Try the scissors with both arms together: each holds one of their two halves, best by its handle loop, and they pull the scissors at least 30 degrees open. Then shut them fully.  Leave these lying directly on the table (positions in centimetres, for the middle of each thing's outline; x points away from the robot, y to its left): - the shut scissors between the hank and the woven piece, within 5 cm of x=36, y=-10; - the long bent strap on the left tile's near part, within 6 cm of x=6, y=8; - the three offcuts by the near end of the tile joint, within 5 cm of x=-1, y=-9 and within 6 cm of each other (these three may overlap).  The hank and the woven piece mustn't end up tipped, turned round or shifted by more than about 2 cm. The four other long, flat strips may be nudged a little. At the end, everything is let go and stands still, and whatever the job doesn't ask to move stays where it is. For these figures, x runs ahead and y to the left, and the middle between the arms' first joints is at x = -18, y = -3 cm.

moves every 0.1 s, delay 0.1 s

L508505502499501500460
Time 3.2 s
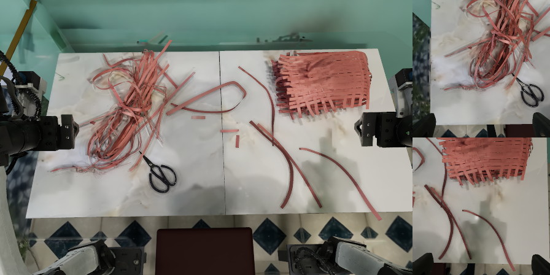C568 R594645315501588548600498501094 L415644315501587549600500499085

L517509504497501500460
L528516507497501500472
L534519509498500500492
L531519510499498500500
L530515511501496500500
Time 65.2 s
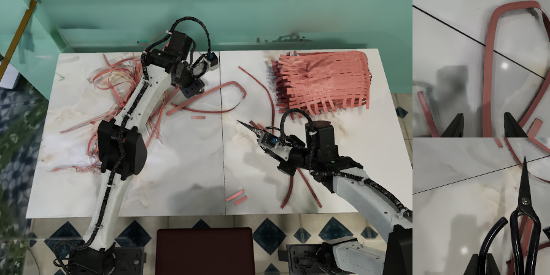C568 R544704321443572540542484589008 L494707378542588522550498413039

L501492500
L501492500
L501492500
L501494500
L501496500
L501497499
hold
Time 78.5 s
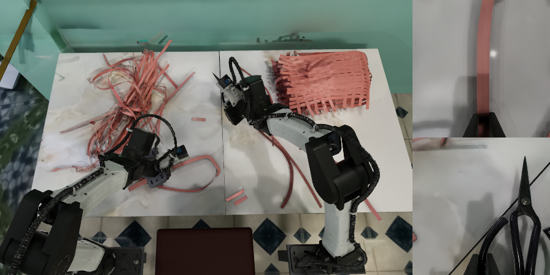C568 R516715366455573551574499567008 L471719312545587518538500407010

R500512503496503498492
R500511504497503498492
R501510503498502499492
R501507500
R500503500
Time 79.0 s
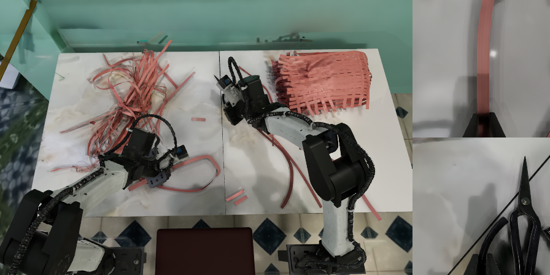C568 R516718367457575550576501565008 L471719312545587518538500407010

hold
hold
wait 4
R500499500500500500519 L499500500499499500516
R500499500500500500519 L499500500499499500516
R500499500500500500516 L500500500499499500511
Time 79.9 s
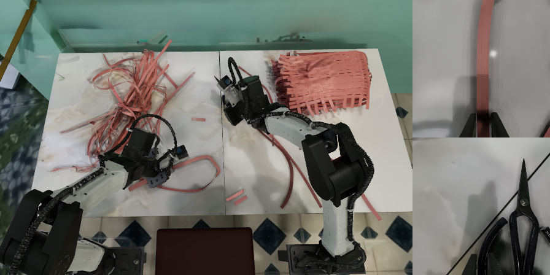C568 R516719367457575549576501565026 L471719312545587518538500407025

hold
hold
hold
R499495500 L500486500
R499491501 L500471500
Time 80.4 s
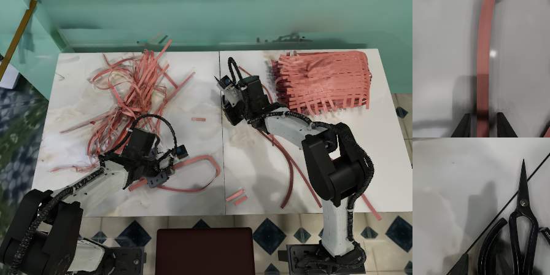C568 R516718367457575550576501565027 L471719311545588517539498408025

R499485500 L501456503501504500500
R500482498 L503444508503508499500
R501484496 L503452506503509499500
R502478496 L506464511501512499522
R502470496 L509472517500513500522
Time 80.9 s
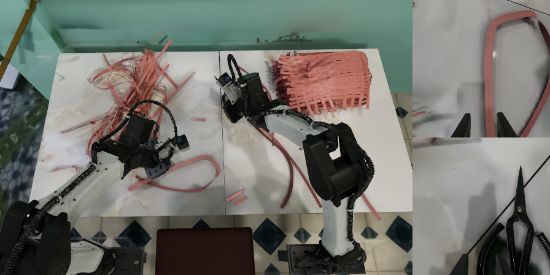C568 R516717368457576549576501565027 L473705315546588516534499406036

R502466497 L511476522500513500511
R504454496 L514485529500514500500
R507446496 L514493529499514500500
R509445495 L514497530499514499500
R517446493 L514499530500513499500
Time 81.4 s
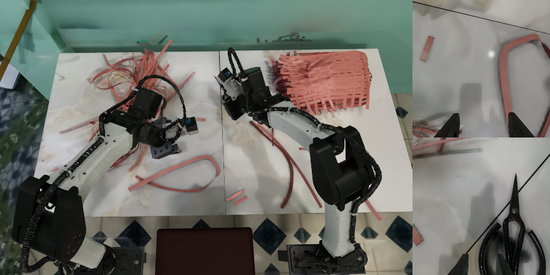C568 R516705368457576549576501565027 L480700330547588509521499402047

R526451489 L514498529500513499500
R534455487 L515499530500513499500
R540459486 L515500529500513499500
R541464482499497500500 L514502527500513499500
R539472478499496500500 L513503523499513499500
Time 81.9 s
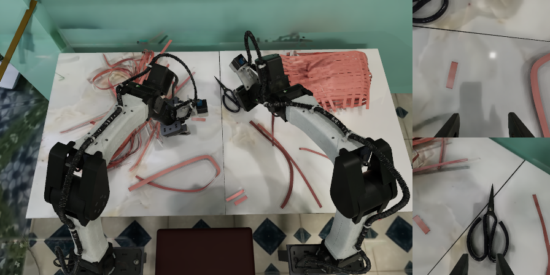C568 R527690367459574553579499562027 L486701343548588505510500401047

R528484477497495499500 L509502513499511499500
R522492477497494499500 L508503511498510499500
R517494479497494500500 L508503510498510499500
R518494479497495500500 L509504514499509498500
R517491481498496500500 L508505510499509498500
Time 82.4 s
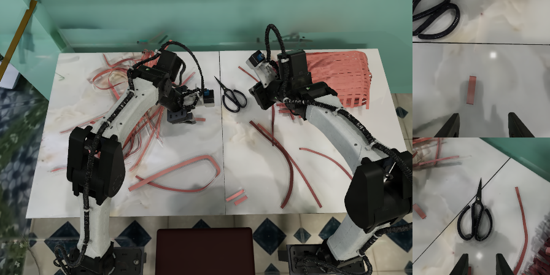C568 R537686364459575552578499562027 L491704353548588501501501400047

R511491483499496501500 L504504502498507499500
R507493483499496501500 L504502502498506499500
R505496484498496501500 L504501502498506499500
R505496485498496500500 L505501504499506499500
R506495485499496500500 L505503503498506499500
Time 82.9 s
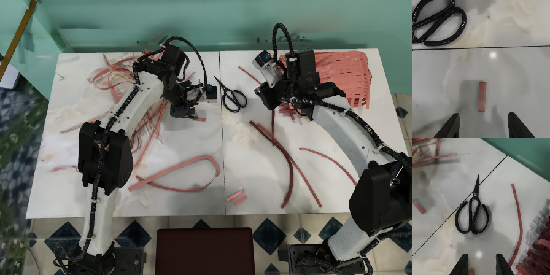C568 R539685363459575551578499563027 L492705356548588499497500400047

R506494486499496501500 L504504502498506499500
R506493486499497501500 L505504502498506498500
R505494486499497501500 L503503499498505498500
R504494486499497501500 L502502497498505499500
R503494486499497501500 L502501496498504499500
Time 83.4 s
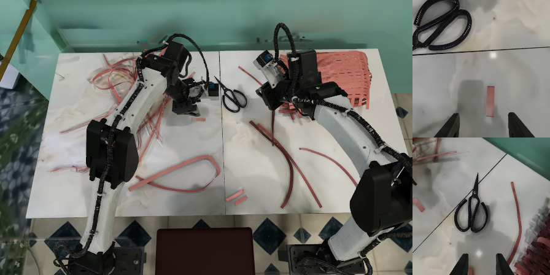C568 R540685363459575551578499563027 L493706358548588497495500400047

R503494486499497501500 L502500496499504499500
R503495489499497501500 L501501496499503499500
R501497493 L501501496499503499500
R500502496 L501501496499503499500
R500504497 L501501497
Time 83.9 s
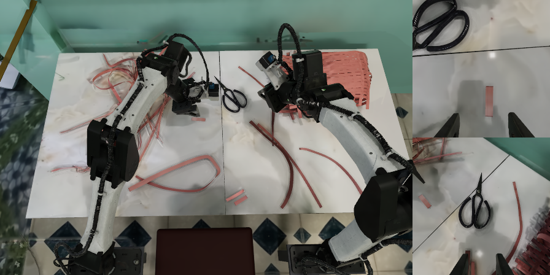C568 R541683360457575550576501565027 L493706357548588495492499400047

R500503499
hold
hold
hold
hold
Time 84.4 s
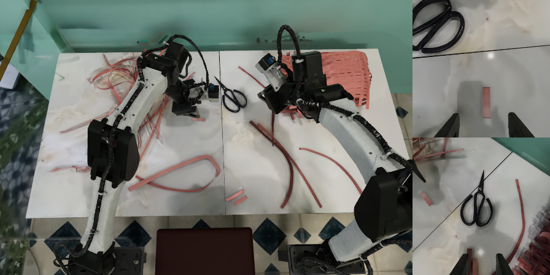C568 R541683360457576549576501566027 L494706357548587494491499400047

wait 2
L500508499
L499516498
L499522497
L499522498
L501513503504499498500
L501506505505499498500
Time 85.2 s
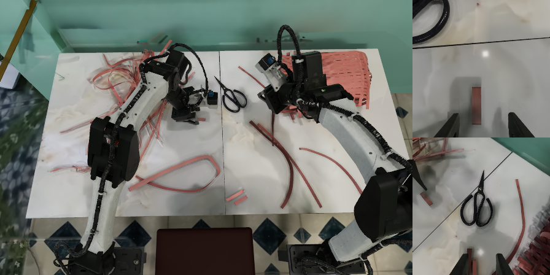C568 R541683360457576549576501566027 L492715353547588490491493401047

L502498507505499498500
L502493507505499498500
L502492507505499498500
L501492506505499498500
L501492505504499498500
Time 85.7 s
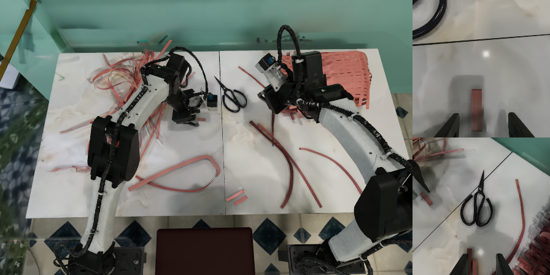C568 R541683360457576549576501566027 L493716354547588491491495401047

L501492504504499499500
L501496504504499499500
L500499504503499499500
L500499503503500499500
L501499504503500499500
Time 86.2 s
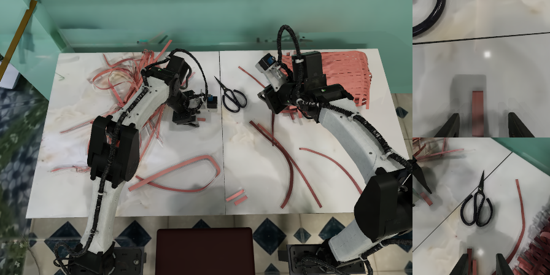C568 R541683360457576549576501566027 L493718354548587492491496400047

L500501503
L500502502
L500504502
L500504502
L500504501
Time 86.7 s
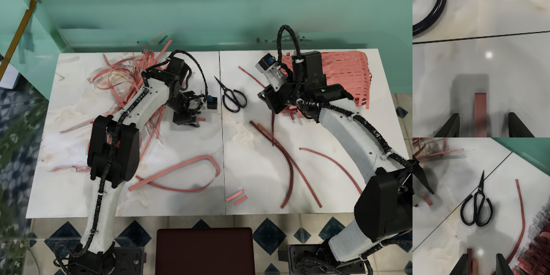C568 R541683360457576549576501566027 L493720355549587493491497400047

L499505500
L498505499
L497505499
L497505498
L497505498
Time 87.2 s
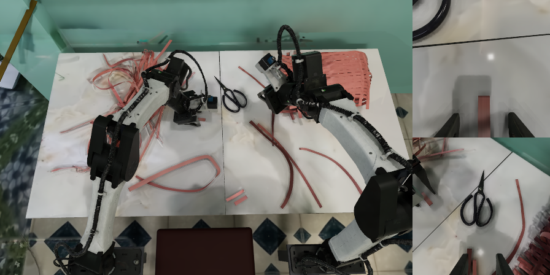C568 R541683360457576549576501566027 L494720355550586494491499400047

L497505498
L497505498
L497505498
L497505498
L497504498
L497504498
L497504499
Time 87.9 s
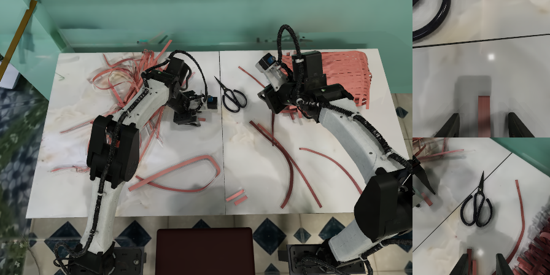C568 R541683360457576549576501566027 L494720355550586495491499400047

L497504499499499502495
L497504500499499502495
L497504499499499502494
L498504498499500502494
L498503498499500502494
L498503498498500501494
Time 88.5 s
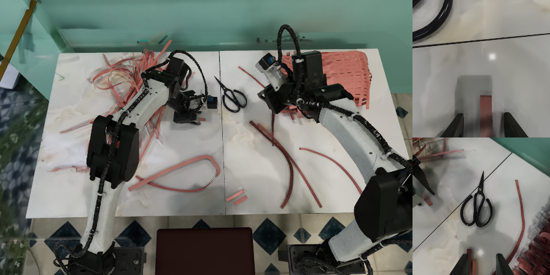C568 R541683360457576549576501566027 L494720356550587496491500400036

L498503498498500501494
L498503498498500501494
L498503498498500501494
L499503498498500501494
L499503498498500501494
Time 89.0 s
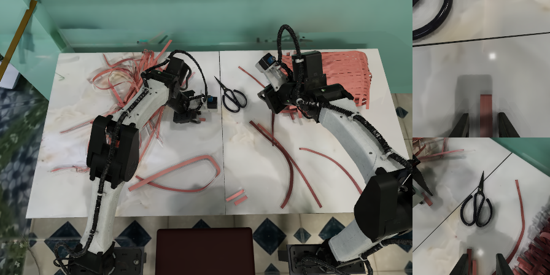C568 R541683360457576549576501566027 L493720356550587496491500400026

L499503498498500501494
L499503498498500500494
L500503498498500500494
L500503498499500500494
L501503498499500500494
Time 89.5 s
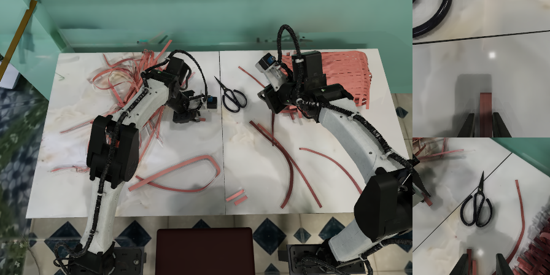C568 R541683360457576549576501566027 L493720356549587496491500400016

L501503498499500500494
L501503498499500500495
L501503498499500499495
L501503498499500499495
L501503498499500500495
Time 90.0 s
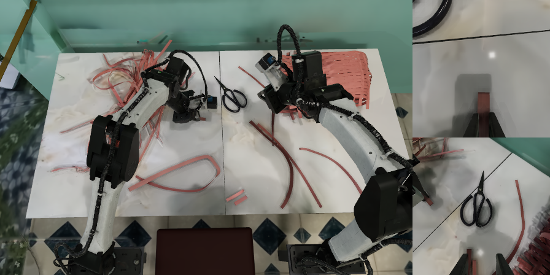C568 R541683360457576549576501566027 L493720356549587496491500400010

L501503498499500500507
L501493498
L501482498
L501467499
L502452501
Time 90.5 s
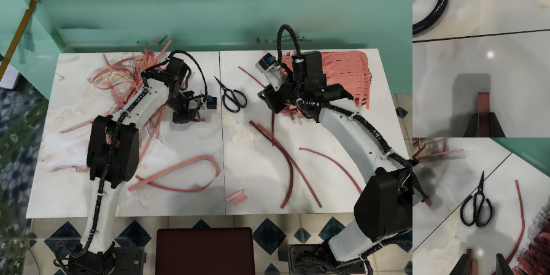C568 R541683360457576549576501565027 L492720354547588492491495400010

L503454506504500498500
L503464506505500498500
L502474503504500498500
L503475506505500498500
L504475508507500497500
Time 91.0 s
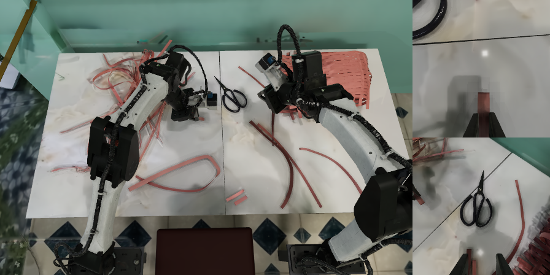C568 R541683360457576549576501565027 L492714353546588489491492401010

L505475510508500497500
L509473501507495497500
L514471492507490497500
L519471480507487497500
L526473474508487498500
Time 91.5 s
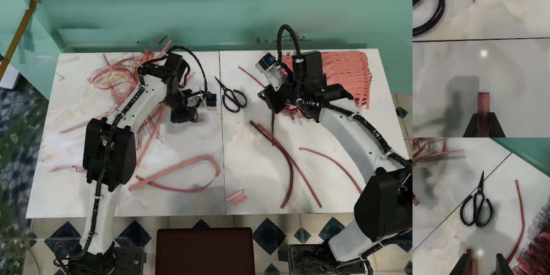C568 R541683360457576549576501565027 L493710346546588492500491400010

L531477474509487498500
L523483489509490497500
L521486490508489497500
L521488487508488497500
L521489476507487498500
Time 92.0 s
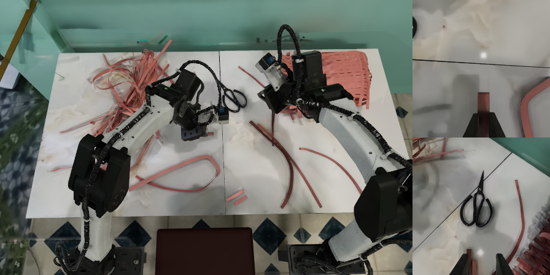C568 R541683360457576549576501565027 L499708335546589497510492401010

L523486482508490497500
L525484484509490496500
L523487485509488496500
L523490477508487497500
L521489483508489496500
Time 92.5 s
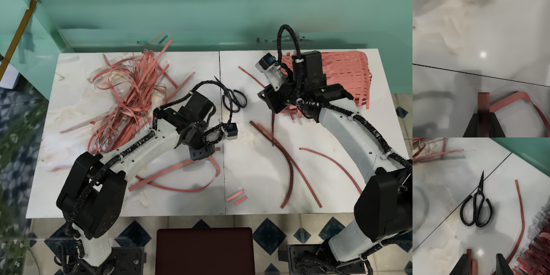C568 R541683360457576549576501565027 L505708320543590502520493402010

L523488484508488495500
L523488484508487495500
L524490478508486496500
L523489483508488495500
L523492484508487495500
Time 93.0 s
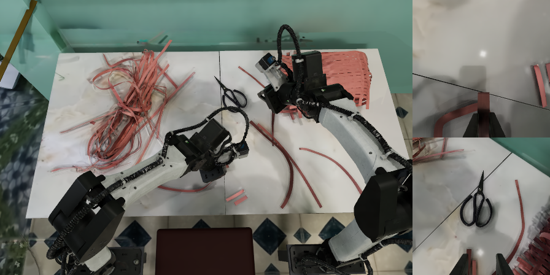C568 R541683360457576549576501565027 L512708306541591508528495404010

L522496485508485494500
L522499482507485494500
L519496488507488494500
L517497497508487493500
L514499503508485493500
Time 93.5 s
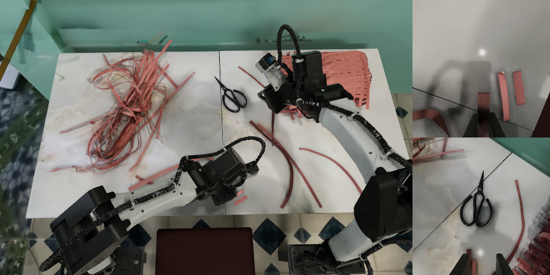C568 R541683360457576549576501565027 L517712295539591513539496408010

L513503503508485493500
L513500503507489493500
L511501506507492493500
L509503509506494494500
L508506508506496495500
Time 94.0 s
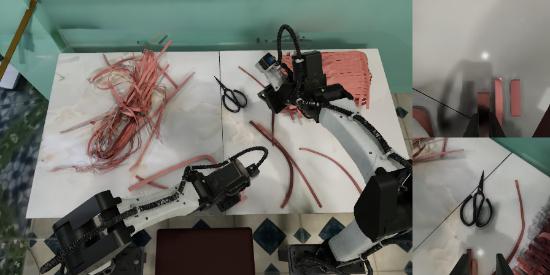C568 R541683360457576549576501565027 L518715294539590519549498413010

L508506507505497496500
L507508506505498496500
L506511505505499497500
L506510505505499497500
L507509505505499497500
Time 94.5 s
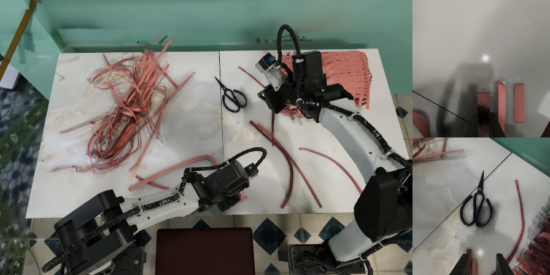C568 R541683360457576549576501565027 L518717295540590520550498413010

L507507505505499497500
L506506505505499497500
L506505505504499497500
L506504505504499497500
L506504505504499497500
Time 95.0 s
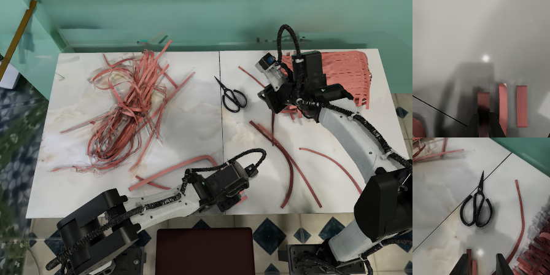C568 R541683360457576549576501565027 L518718295540589521550498413010

L506503505504499497500
L505503504504499498500
L505500504503499498500
L504498503502499498500
L502498502
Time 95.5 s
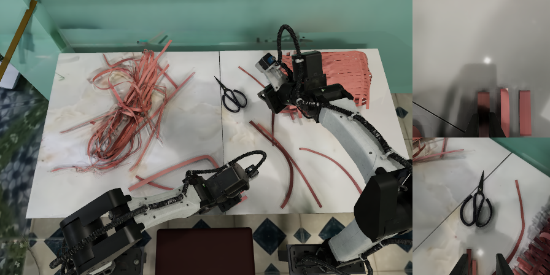C568 R541683360457576549576501565027 L520719296542588524550500414010

hold
hold
hold
hold
L500500499500500500514
